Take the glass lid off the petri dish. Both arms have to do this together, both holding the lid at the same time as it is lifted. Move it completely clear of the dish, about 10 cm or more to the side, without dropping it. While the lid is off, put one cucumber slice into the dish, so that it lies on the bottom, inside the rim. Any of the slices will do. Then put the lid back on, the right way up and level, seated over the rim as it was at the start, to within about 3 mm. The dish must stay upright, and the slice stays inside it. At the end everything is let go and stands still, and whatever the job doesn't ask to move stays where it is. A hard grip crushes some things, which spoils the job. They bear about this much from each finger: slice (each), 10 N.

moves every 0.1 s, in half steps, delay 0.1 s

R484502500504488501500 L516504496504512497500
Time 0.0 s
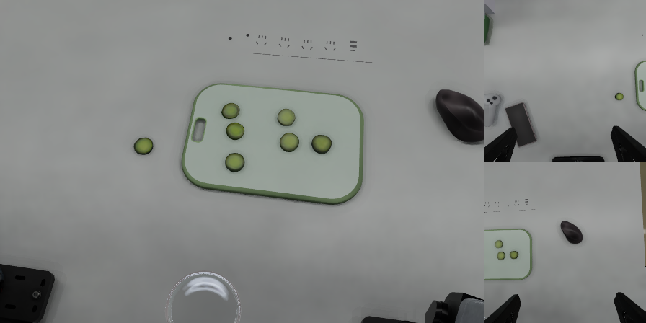C564 R580603336505588547599501487094 L403604359506589546599501485094

R466506499506478501500 L533506490505522495500
R430516487513456504500 L566516469509544491500
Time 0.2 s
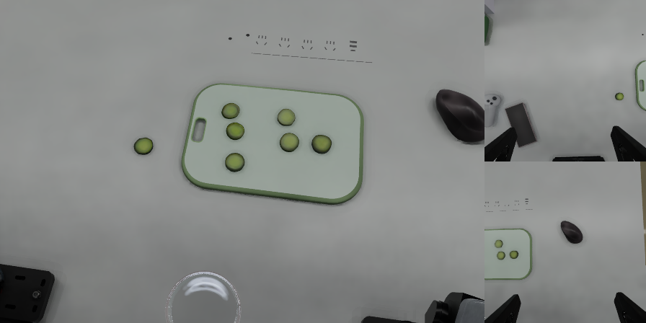C564 R579604336505588547599501488094 L403605359507589545599501484094

R398518477519440506500 L596518451515560488500
R362524464525420509500 L625526427520578483500
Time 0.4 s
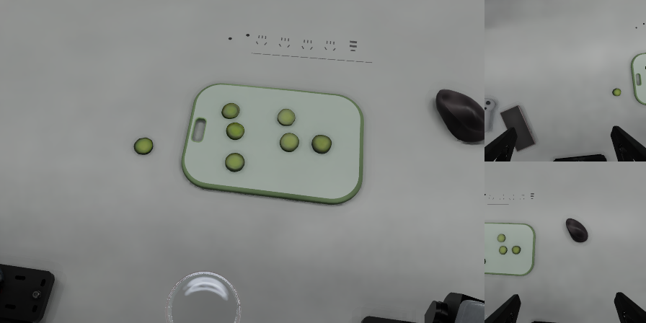C564 R575607334500588547600502497094 L407608357512589544597499475094

R341528459530410510500 L642530415522588481500
R331536458530406510500 L652536411523594479500
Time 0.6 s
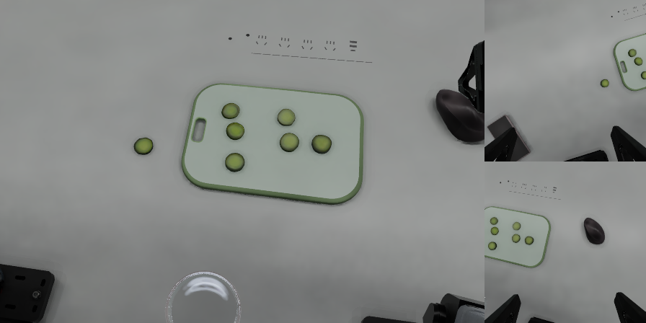C564 R567609331492587549599503511094 L414610352520588544592498462094

R327538458530406512500 L654538413523594477500
R327536460530406514500 L656538415523594477500
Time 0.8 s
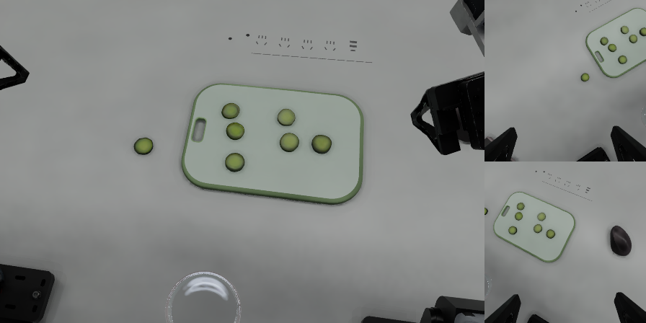C564 R554614326477584549594505535094 L425614343534585541580496440094

R328534462530406516500 L658536414523592475500
R325532461533406518500 L660532414525592473500
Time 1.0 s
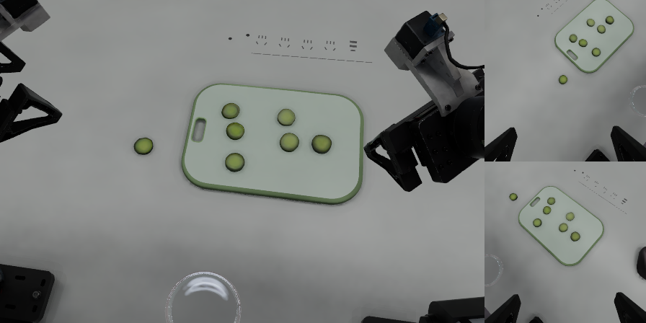C564 R541619321463581545581505558094 L436620335547582533562496422094

R321530459533406520500 L660530412524592471500
R328534454531412520495 L654534411520586471495
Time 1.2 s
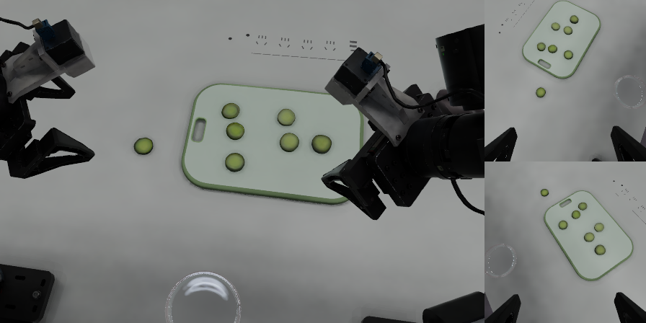C564 R524625315447577535558503581094 L451626325560578519534497406094

R334536453527420519495 L647538410516580472495
R378550446518450516500 L603554414509550479500
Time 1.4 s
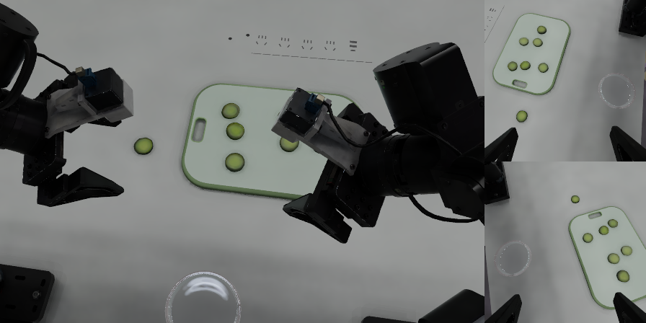C564 R511630310437574525536500593091 L462631316566575506510499401091

R415564439510476513500 L564564417504524483500
R453570432508498513500 L528566420502502486500
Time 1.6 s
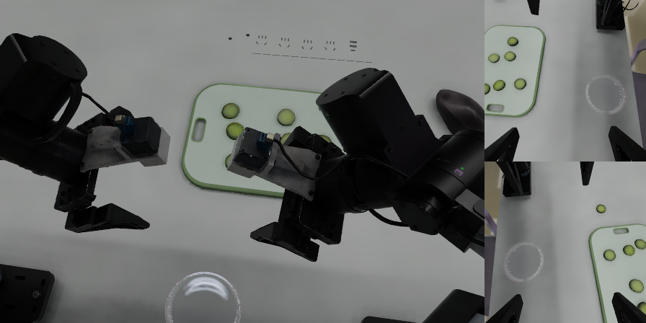C564 R503635306434573516523499597090 L469636310568574497496500400090

R465558434508510517500 L516560425502490484500
R463552436507512519500 L517556427502488482500
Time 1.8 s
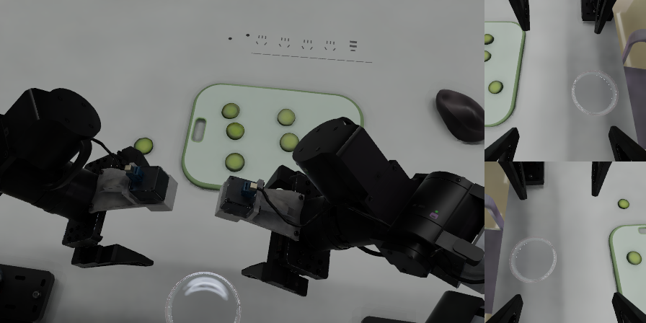C564 R499646295434574512516499599090 L470646299567574492489499401090

R459552437505510522500 L519554429499490480500
R462556455503508520500 L521560447498492482500
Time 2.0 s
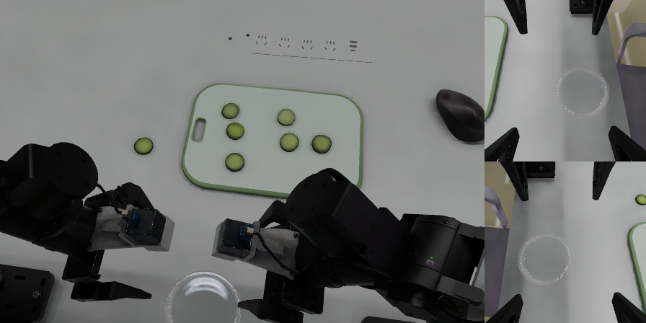C564 R498653288432573511514498599090 L469654291568573491487500401090

R466560470502504518500 L521562463498494484500
R479550491501504510500 L516552486499494492500
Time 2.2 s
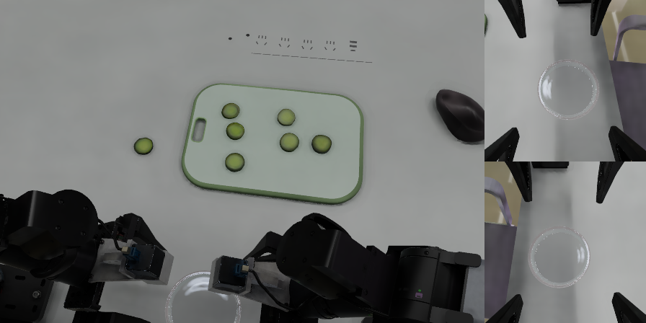C564 R497660281432572510512498599090 L468661285568572490485500401090

R488542498501504504500 L509542495500496498500
R488514500501502506500 L512514498
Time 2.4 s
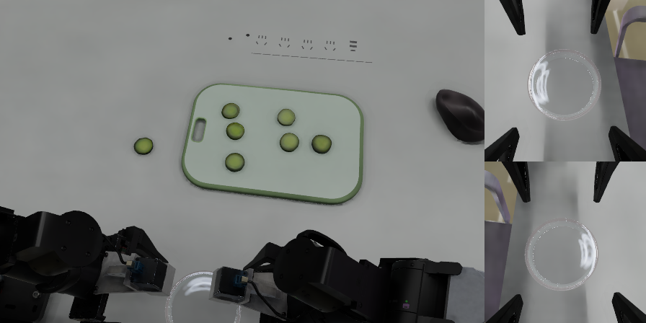C564 R497667281433574510513499599090 L468667284567574490486500401090

R486494502501502510500 L512498498499498492500
R484486502501500510500 L512490498499498490500
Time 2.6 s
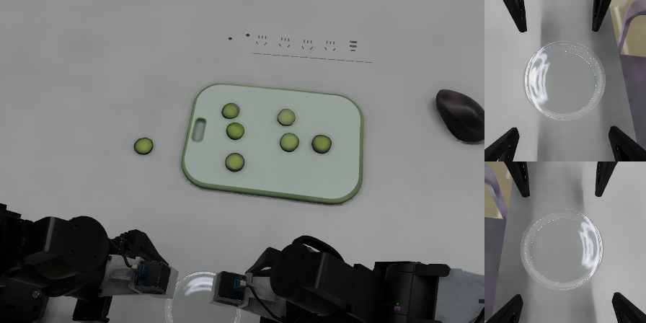C564 R497669280434574510514499599090 L468670284566574491487500401090

R488488502501500508500 L508492499499498492500
R492492501501500506500 L504496499
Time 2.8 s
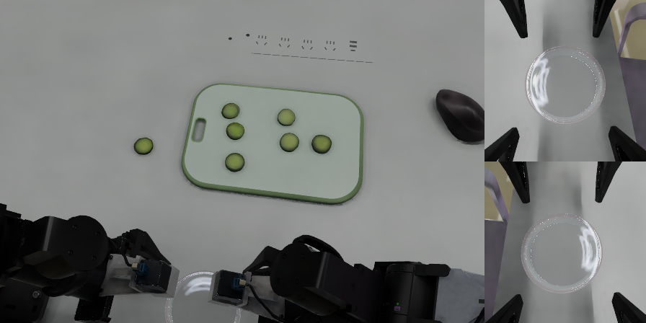C564 R496668281433573510514499599090 L468669284567573491487500401090

R492492501 L504494497
R494494501 L504494497
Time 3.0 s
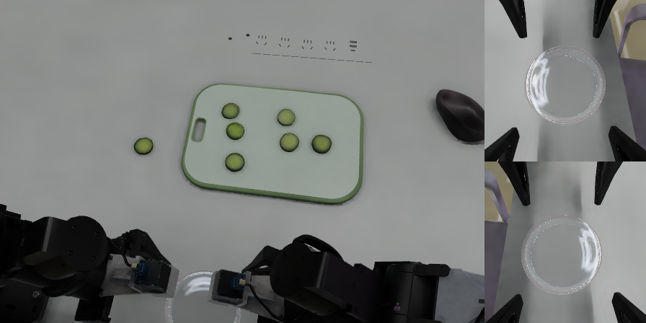C564 R496668281432573510514499599090 L468669284568573491487500401090

R496496501 L504494499
hold
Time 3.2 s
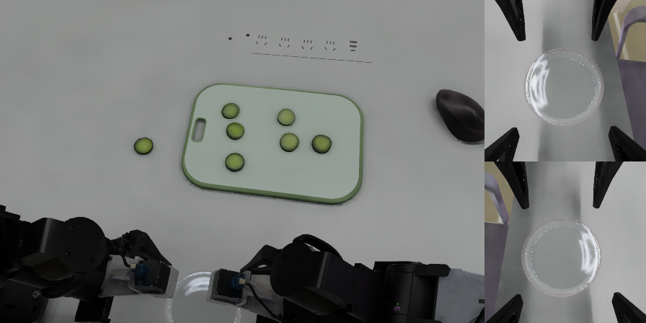C564 R496667281431572511514499599090 L469669284569572491487500401090

hold
hold
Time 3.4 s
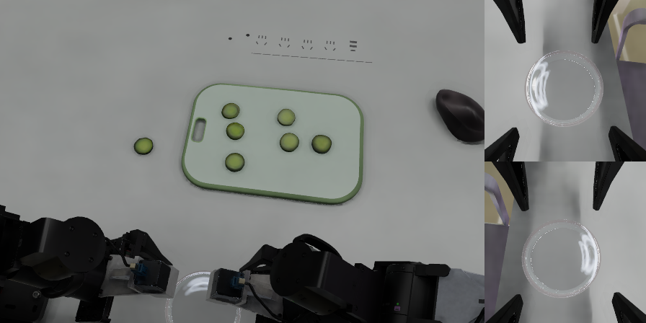C564 R495667281431572511514499599090 L469668284569572491487500401090

hold
R494502501501502504500 L510500503499498496500
R488504502501504508500 L521498505501494490500
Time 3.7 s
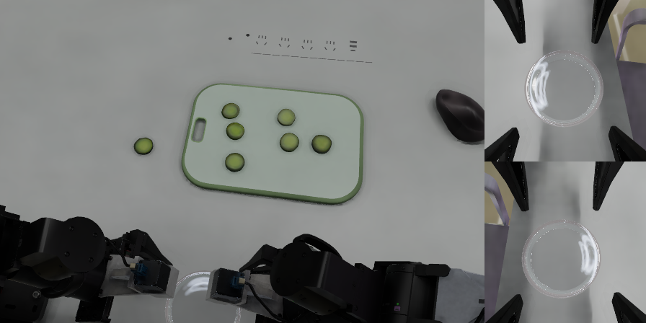C564 R495667281431571511514499599090 L469668284569571491487500401090

R488520498501502508500 L523516503501494492500
R486534498501502506500 L522534501501496494500
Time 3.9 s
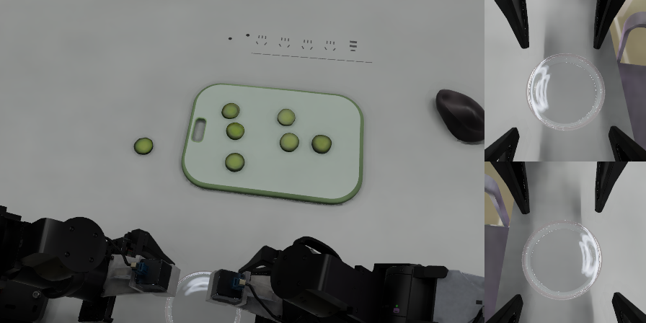C564 R495668280430571511515499599090 L470669284571570492488500401090

R496540499500500500500 L510542497500500502500
R500534500500500498500 L499538496501500504500
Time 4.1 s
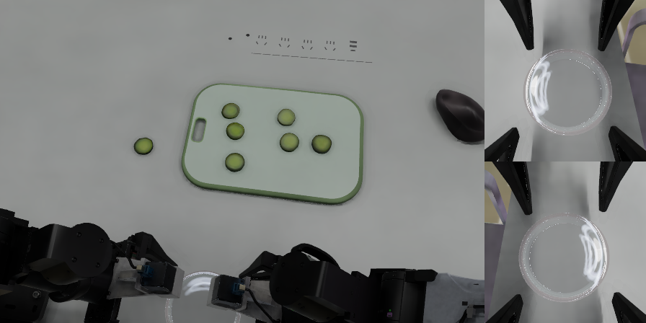C564 R495673280431572510515500599090 L470673284570571493490500401090

R496510499 L503514496500502500500
R492500497503496504500 L505502493500504498500
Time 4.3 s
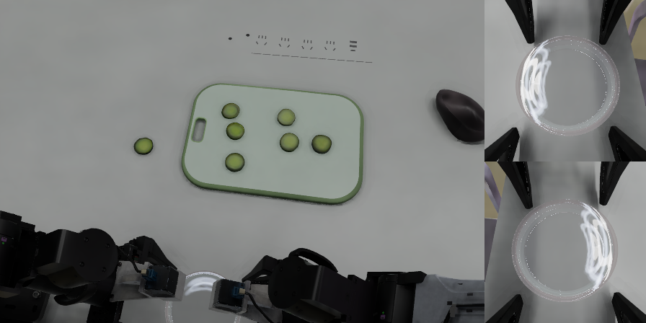C564 R496676279432573510514500599090 L470676284568573493490500401090

R492496499 L505498493
R496498501 L503500496
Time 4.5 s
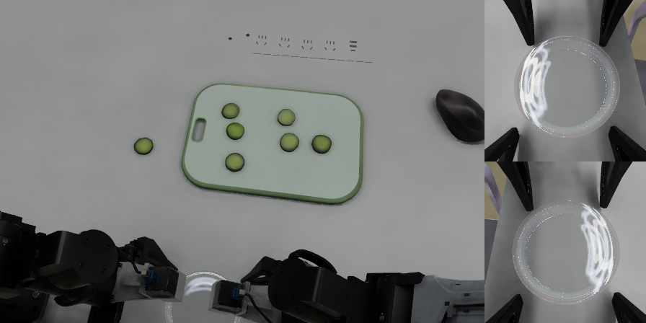C564 R496676279432572510514500599090 L470676284569572493490500401090

L501502496
L501502496
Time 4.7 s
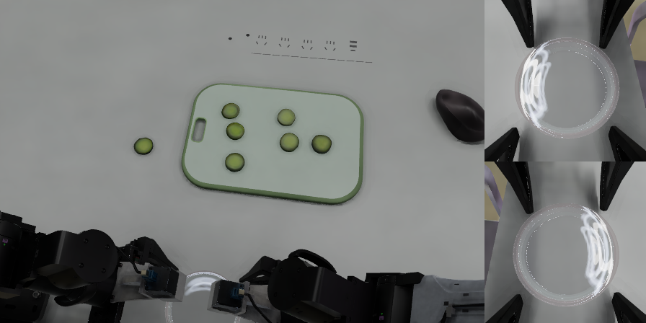C564 R495676279431572510514500599090 L470676284569572493489500401090

L501504496
L501502496
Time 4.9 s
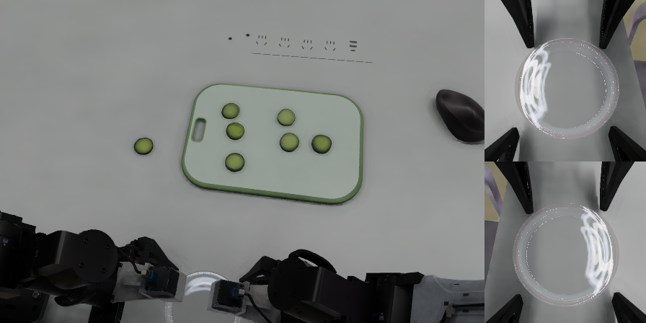C564 R495676279431572510514500599090 L470676284569572493489500401090

R500500500502500498464 L502500498500502500463
R500500500500500498464 L502498498500502498463
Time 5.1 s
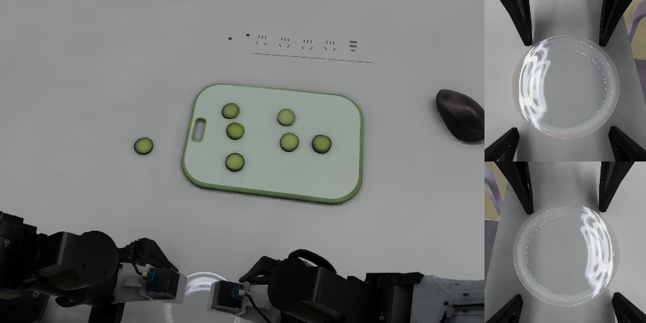C564 R495676279431572510514499599081 L470677284569572492489500401081

R500500500500500500482 L502498498500502498481
R498498498 L504496499
